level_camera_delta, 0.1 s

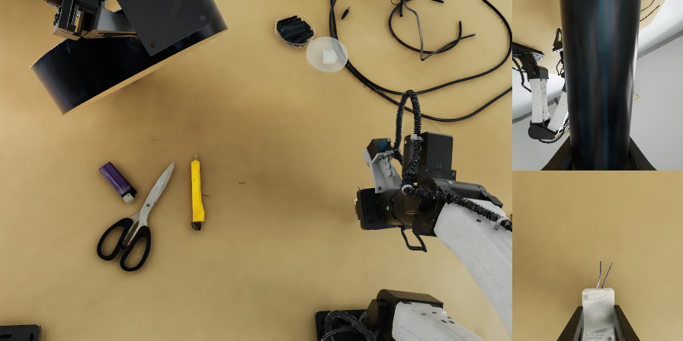R 298 680 233, -6 96 28, 99 1 16, 27. L -53 329 312, 90 43 4, 18 -46 87, 40. Camera 712, 13 91 40, 99 -14 0

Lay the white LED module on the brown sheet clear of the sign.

R506504512506502499473 L500503501499499501460
